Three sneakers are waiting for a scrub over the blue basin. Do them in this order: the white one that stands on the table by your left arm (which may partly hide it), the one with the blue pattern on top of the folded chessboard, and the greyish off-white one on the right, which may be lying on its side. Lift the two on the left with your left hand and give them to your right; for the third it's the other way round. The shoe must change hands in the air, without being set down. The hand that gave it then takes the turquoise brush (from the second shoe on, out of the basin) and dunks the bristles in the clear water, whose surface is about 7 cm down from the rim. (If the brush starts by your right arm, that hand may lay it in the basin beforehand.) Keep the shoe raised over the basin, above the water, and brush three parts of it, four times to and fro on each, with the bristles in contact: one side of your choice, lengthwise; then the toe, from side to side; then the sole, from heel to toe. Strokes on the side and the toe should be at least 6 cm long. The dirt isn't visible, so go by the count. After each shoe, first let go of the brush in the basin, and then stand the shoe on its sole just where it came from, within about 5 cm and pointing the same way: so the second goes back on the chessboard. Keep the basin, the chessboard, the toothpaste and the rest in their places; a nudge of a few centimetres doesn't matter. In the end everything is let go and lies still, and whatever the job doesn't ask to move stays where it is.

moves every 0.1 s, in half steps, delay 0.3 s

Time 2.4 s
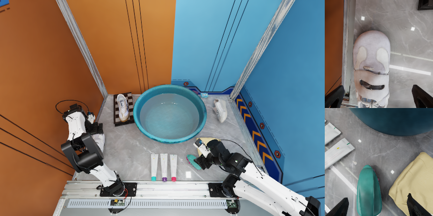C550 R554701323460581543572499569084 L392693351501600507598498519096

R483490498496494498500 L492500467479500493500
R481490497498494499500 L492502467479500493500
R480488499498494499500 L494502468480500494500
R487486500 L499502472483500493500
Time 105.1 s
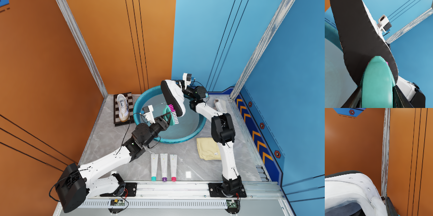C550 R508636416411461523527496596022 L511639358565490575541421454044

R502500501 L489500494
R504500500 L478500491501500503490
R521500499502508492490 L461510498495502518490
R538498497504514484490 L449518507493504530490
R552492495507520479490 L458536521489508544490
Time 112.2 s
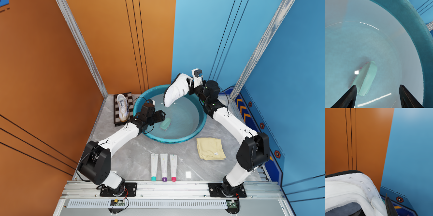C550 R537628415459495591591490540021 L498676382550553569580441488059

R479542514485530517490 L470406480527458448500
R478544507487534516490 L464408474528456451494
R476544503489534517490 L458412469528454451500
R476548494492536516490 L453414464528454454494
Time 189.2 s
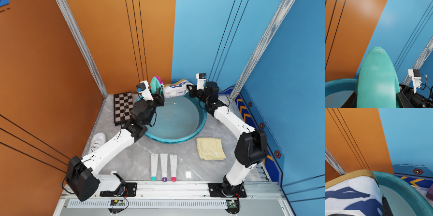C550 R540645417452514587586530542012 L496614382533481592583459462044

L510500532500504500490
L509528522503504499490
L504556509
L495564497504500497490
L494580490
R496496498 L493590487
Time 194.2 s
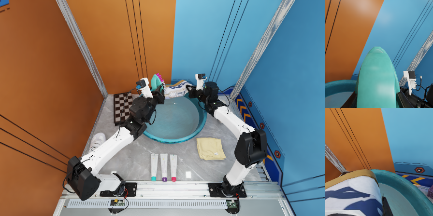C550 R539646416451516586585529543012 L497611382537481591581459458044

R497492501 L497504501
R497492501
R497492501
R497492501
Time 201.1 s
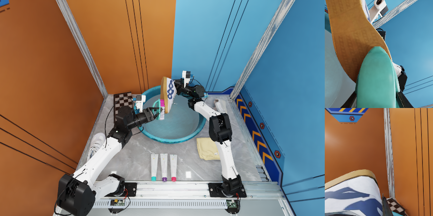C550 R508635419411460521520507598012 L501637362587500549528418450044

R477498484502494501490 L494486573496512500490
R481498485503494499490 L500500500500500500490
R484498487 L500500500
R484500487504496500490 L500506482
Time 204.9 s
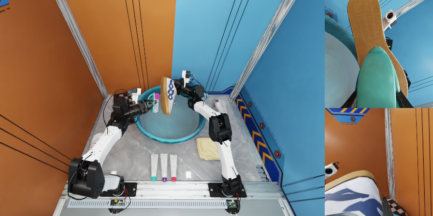C550 R505634417411459519518506598012 L492638373589502546526416453044

R500504500 L528486463515480497490
R500504500 L535496484511478497490
R499504502 L527498505508480497490
L511494513506484497490
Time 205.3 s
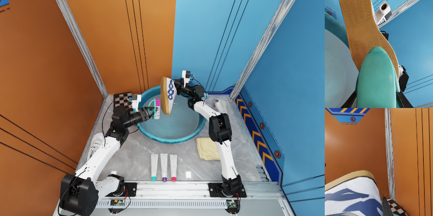C550 R505634417411459519518506598012 L495638360587499550528418450044

L517490520506490497490
L535494523506498497490
L529492549503508499490
L516482574500514500490
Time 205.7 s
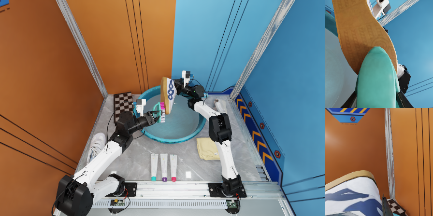C550 R505635417411459519518507598012 L500640359584499554531419451044

R489494490 L505476577498518499490
R477488479504494500490 L497474580500516500490
R481488481504496500490 L496476577500512500490
R489488483504496500490 L498478573500508500490
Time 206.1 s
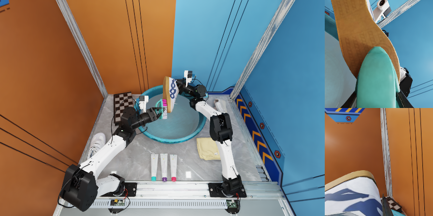C550 R509636420411460523521509597013 L502640369586500551529418450044

R492488485504496500490 L499482580
R496488487504496500490 L500484583
R497488487504496500490 L501486584
R499488488 L501490584497500501490
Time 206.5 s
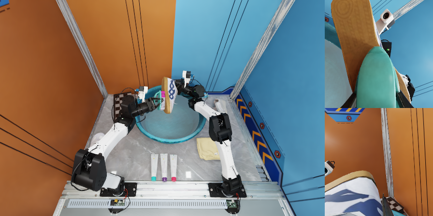C550 R507636419411460522520509598013 L501637380588500547527418449044

R499490488 L500492588
R501490489 L501492586
R500490491 L497490589498498499490
R503490495 L497486589501496498490
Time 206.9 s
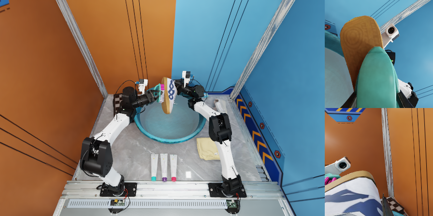C550 R506636419411460522520509598013 L500634393589500546526418449044

R504490497 L496484586503494499490
R504490497 L508496533501494498490
R504490500 L518508478501492498490
R506490501 L523516447501492498490
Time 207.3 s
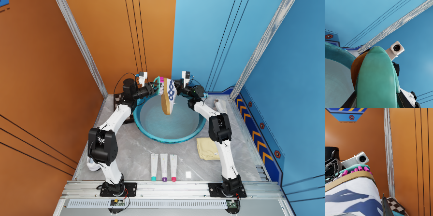C550 R505636418410460520518507598013 L499631406588498547526419447044

R507488504 L523512426501494498490
R511488510500506504490 L529502414
R511488514497508505490 L531500415
R511488517497510505490 L532498408505504498490
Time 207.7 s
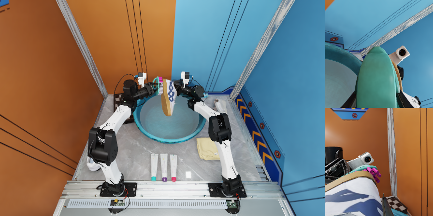C550 R505637415409461515514505599013 L497634403585499553530418451044

R510490519495510504490 L531498406505504498490
R510492516495508504490 L529500409505504498490
R507492513496508503490 L526498410506500497490
R506494510499506502490 L522500410508496497490
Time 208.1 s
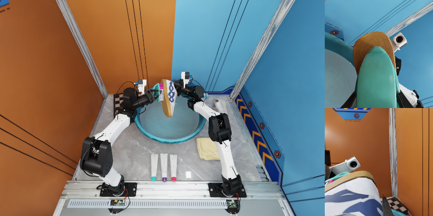C550 R505636416409461516515506599013 L499637390584500554531418452044

R504494505 L521502416508494497490
R502494501 L523500422508494497490
R502494496 L523500433508494497490
R501494494 L523502442506494497490
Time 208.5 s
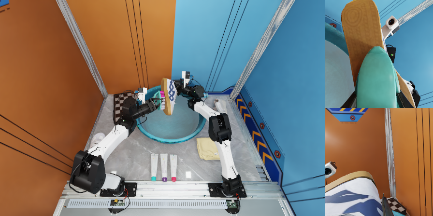C550 R506636418411460520518508598013 L501639375583499556532418452044

R499496493 L521502450506494497490
R499496493 L519500463
R498500495 L507496474
L497494485503504499490
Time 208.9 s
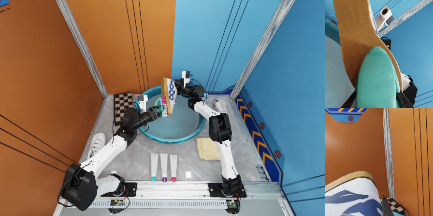C550 R506635418411460520519508598013 L503640366580497560533419451044

R497504496 L492492489
R497506494 L489490490500506500490
R497506494 L487490491
R497506494 L484490492500506500490
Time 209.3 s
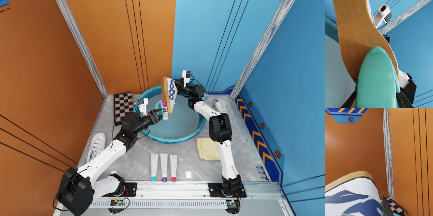C550 R506635418411459521520508598013 L503640362580496560533420450044

R497506494 L486490493
R497504494 L492492494
R497504494 L498494495
R498504495 L501494494
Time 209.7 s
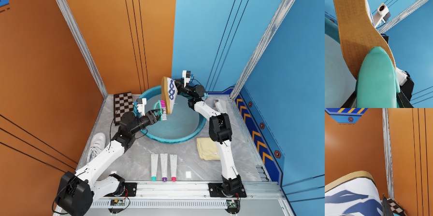C550 R506635418411459521520508598013 L500639362581496558532420450044

R498506495 L500494496
R497504496 L499492497
R499504497 L499492497
L500494500
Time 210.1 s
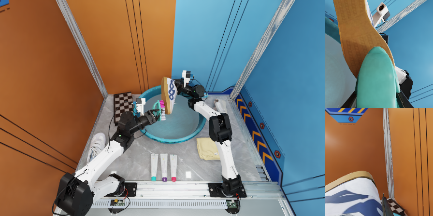C550 R506635418411459521519507598013 L500639361582497557532420450044

L500494500
L499494502
R501504503 L499494502
R499504502 L499494502
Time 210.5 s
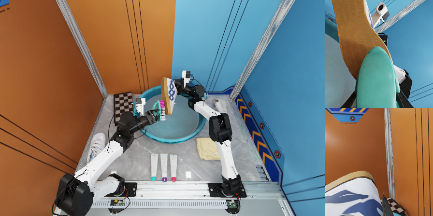C550 R506635417411459519518506598013 L500639361582496557532420449044

R501504503 L500496500
R501504503 L500494500
R499504502 L500494500
L500496500
R499504502 L500496500
L528508503501504498490
L555522506503506499490
L553522507503506499490
L530512538500510500490
R492498498 L505500564496514503490
R487498495 L502496571495520504490
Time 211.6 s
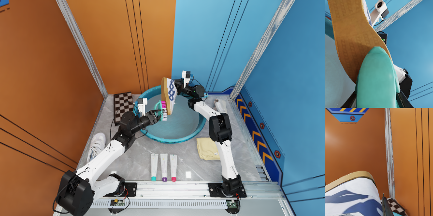C550 R507635418411460520519507598013 L505640361583496555530420448044

R480498487 L496494577495516504490
R483498489 L495496570495514504490
R488498492 L499500567496510503490
R490498493 L499504576496506503490
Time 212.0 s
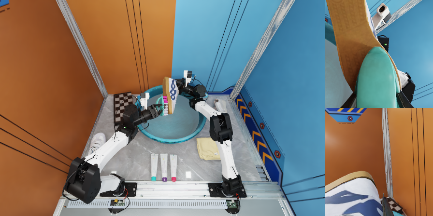C550 R508635419411460521520508598014 L504638372586496551528420447044

R495498493 L499508580494504503490
R495498493 L501508581494502503490
R495500493 L499512585494500503490
R497500492 L498516587492500503490
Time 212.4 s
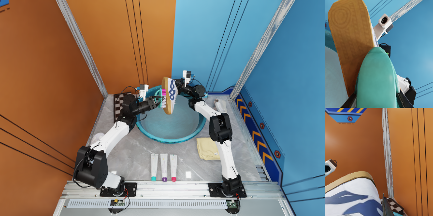C550 R507635419411459522520508598014 L502634383588496547526420446044

R497500492 L499518585491498504490
R499500493 L497514589494496503490
R501500494 L495510588496494503490
R502500496 L494508585497494501490
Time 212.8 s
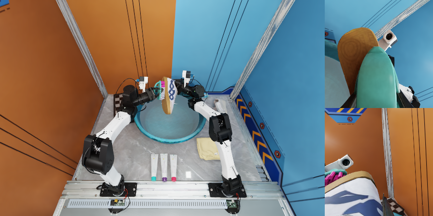C550 R506635418411459522520509598014 L500631396588496547526421445044

R503498499 L507522531497494501490
R505498503 L518536478497494501490
R508498506 L525540448497492501490
R510496507 L525536425497494501490
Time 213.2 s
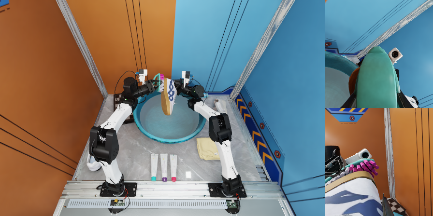C550 R505635417410460519518507598014 L499628407587494549526422444044

R511494513498506504490 L532530413
R510494519495508504490 L532528413
R511496522493508505490 L532526408499504502490
R510496521494508503490 L528526406
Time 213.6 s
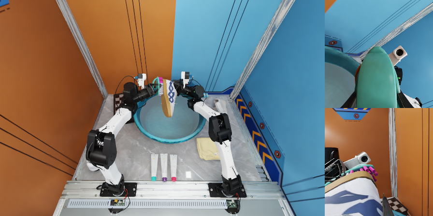C550 R504636415409461515514504599014 L498633399584495555530420448044

R509498518494508503490 L526526410
R508498515496506503490 L524524411504500502490
R505500512 L521526412504494502490
R503500506 L518528417504492502490
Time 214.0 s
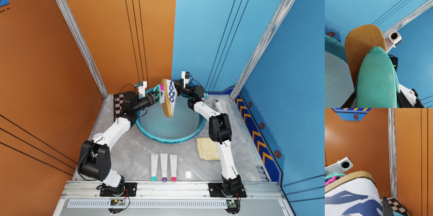C550 R505635416410460517516506598014 L501635385584496554529420448044

L524530418504494502490
R499506502 L530534421
R498508499 L533540427
R500506500 L523530478494510503490
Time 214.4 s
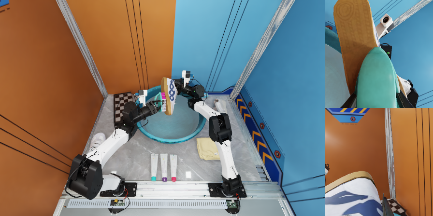C550 R506634417411459519518507598014 L502637372582494557531421447044

R501506503 L514522530490522506490
R499506502 L509518556487530507490
R491506495 L504514570487526507490
R479508480502492496490 L499512572488518505490
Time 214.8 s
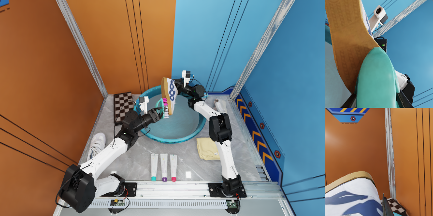C550 R507634418411459520519507598014 L505637366582493556530422446044

R474508475503488495490 L500510565490512506490
R476510476503488495490 L500510574491508504490
R482508479503490495490 L500500500500500500490
R489508483502492496490 L500500500
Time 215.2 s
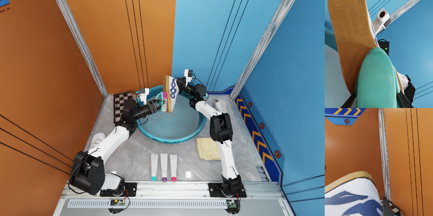C550 R508634420413458524523509597014 L503636378587496550527421446044

R490506484502492496490 L499512475
R503504495 L505508487
R507508504 L508508493
R510506507 L507510495
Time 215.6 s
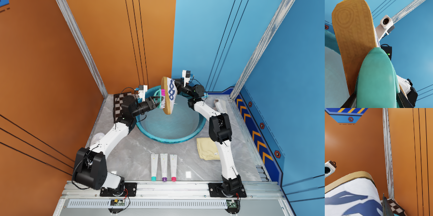C550 R505634417411459520519507598014 L501635379586496550528421446044

R511504510 L507510495
R511504510 L507510495
R510504512 L507510495
R510504512 L507510495
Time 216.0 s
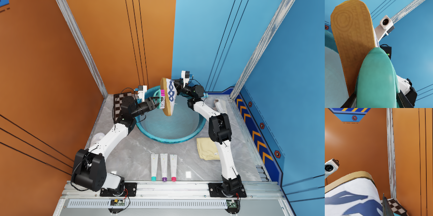C550 R504634416410460517517506598014 L501635379586495550528421446044

R508504511 L507508495
R505504507 L506508497
R503504506 L505508496495502502490
R503502506 L505508496495502502490
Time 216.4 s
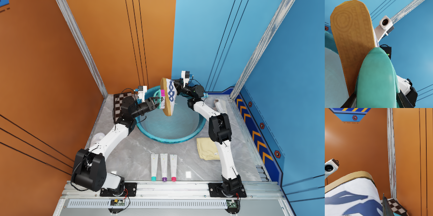C550 R505634416410460517516506598014 L501635379586494551528421445044

R503500506 L505506496
R502498505 L505504496
R502498505 L502504496
R500498504 L502504496
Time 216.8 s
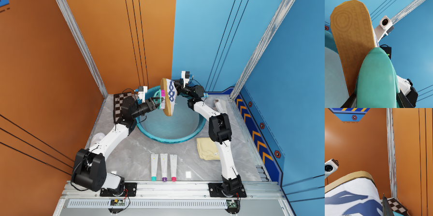C550 R505635416410460518516507598014 L501636379586495551528421445044

R500498504 L502504496
R500498504
R500498504
R500498504
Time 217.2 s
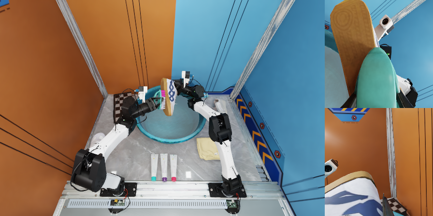C550 R505635416410460518517507598014 L501636378586495551528421446044

L490498497
L479492496
L479492496
L474488498
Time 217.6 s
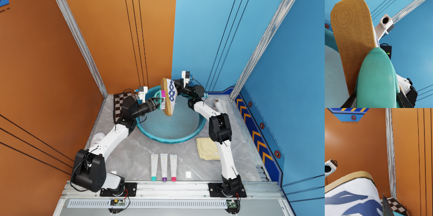C550 R505635417410460518517507598014 L501636378586496551528420446044

L472484501
L467482503
R498498495 L463478506505494498490
R499500493 L461474509508490497490
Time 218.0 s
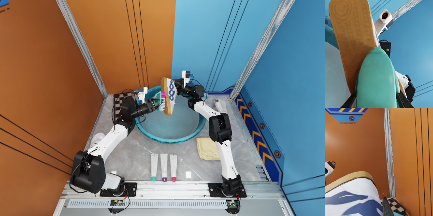C550 R506635418411460521519509598014 L501637376588498547526419448044

R499500493 L460472511510490498490
R497500492 L464472513511488497490
R497500492 L466474514511488497490
R497500492 L469474516511488497490
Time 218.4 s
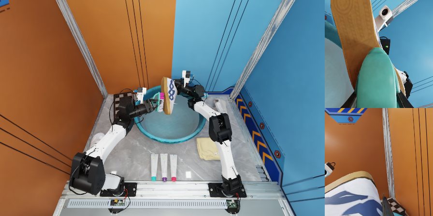C550 R506635418411459521519509598014 L498637374589499545525418448044

R499500493 L474476516510488498490
R499498493 L473476518510486498490
R498498495 L476476517510486498490
R500498496 L475474518513486497490
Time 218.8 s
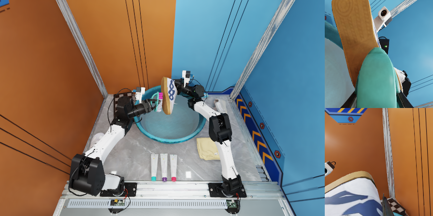C550 R506635418411459521519509598014 L497636374590499544525418448044

L478474516513488497490
L486478513511490497490
L493482510508492497490
L495488506505496498490
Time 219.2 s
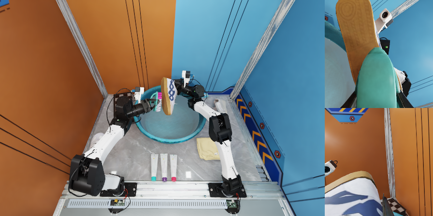C550 R506635417411460519518507598014 L495635375589499546526419448044

L498492504
L499496502
hold
hold
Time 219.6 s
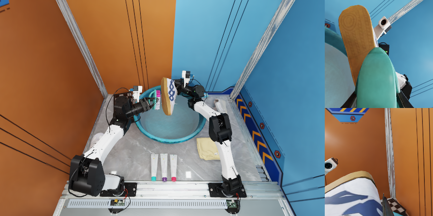C550 R506635417411460519518507598014 L494634376587496549527420446044

hold
L502506474500494500490
L503514450501488498490
L510524429501484498490
L516532430498484499490
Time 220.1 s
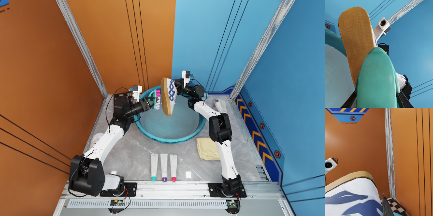C550 R506635417411460519518507598014 L494633376587496550527420446044

L517534450498484499490
L513540471495484502490
L511544483493486501490
L511542488494488503490
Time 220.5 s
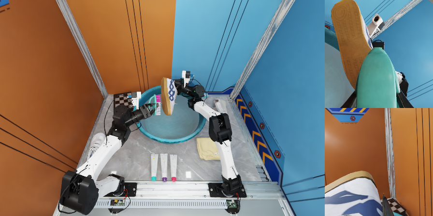C550 R506635417411460519518507598014 L496633364583492555529422445044

L511540488494490503490
L508532493496492503490
L510532498495494504490
L514532503495496504490
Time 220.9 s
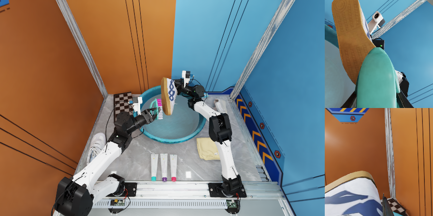C550 R506635417411460519518507598014 L497635360580492559531421447044

L521532504495498504490
L524534506495500504490
L520536508495500504490
L514534507495500504490
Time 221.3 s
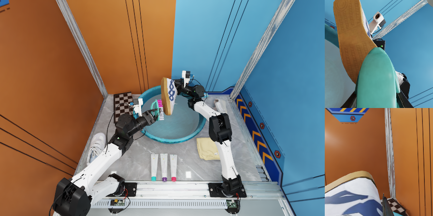C550 R506635417411460519518507598014 L499635360579492561532421448044

L511530506497500505490
L510528503
L511530501495502504490
L511532501495502504490
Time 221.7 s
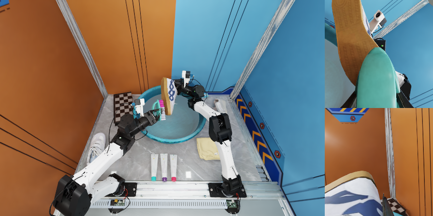C550 R506635417411460519518507598014 L500636361578492562533421448044

L508530502495502504490
L505522503
L502508501
hold
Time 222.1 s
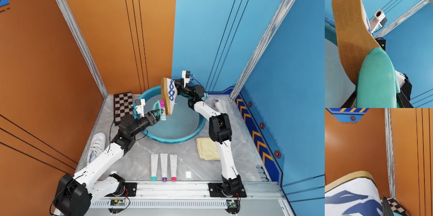C550 R506635417411460519518507598014 L501639361578493562533420449044

hold
hold
L523506503499506502490
L547514509497512501490
